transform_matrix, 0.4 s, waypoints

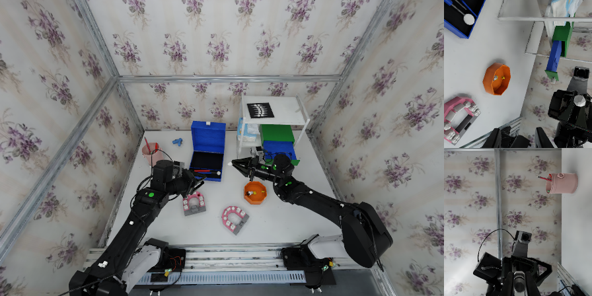R 302 -3 271, 38 93 -3, -2 -3 -100, 10. L 252 133 224, 49 -74 -46, 27 -38 89, 31. Camera -119 65 882, 63 -2 -77, -1 -100 1
right matrix: 0.926 -0.025 0.377 0.302 -0.378 -0.025 0.926 -0.003 -0.013 -0.999 -0.033 0.271; gripper: 0.010
left matrix: 0.830 0.273 0.486 0.252 0.557 -0.376 -0.740 0.133 -0.019 0.886 -0.464 0.224; gripper: 0.031

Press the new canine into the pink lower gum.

right matrix: 0.928 -0.025 0.373 0.300 -0.373 -0.025 0.927 -0.003 -0.014 -0.999 -0.033 0.270; gripper: 0.005
left matrix: 0.931 0.027 0.365 0.273 0.365 -0.021 -0.931 0.080 -0.017 0.999 -0.030 0.271
